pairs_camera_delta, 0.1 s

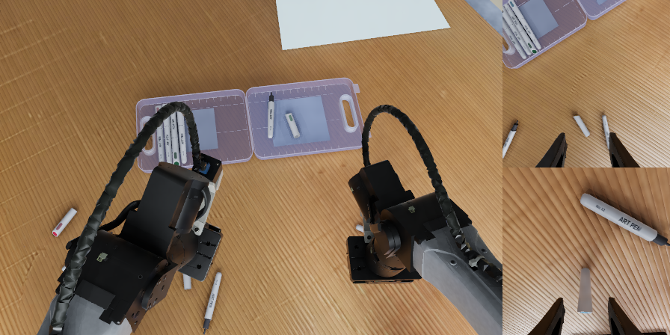R 191 165 740, 0 42 91, 100 -2 1, 43. L -79 91 659, 16 -3 99, 91 38 -14, 42. Camera 798, 0 -39 -92

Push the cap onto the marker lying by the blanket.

R: position x=+0 y=+1 z=+8 rotation rx=+0.1 ry=+0.1 rz=+0.0 grip=-1 | L: position x=+0 y=+0 z=+0 grip=-1
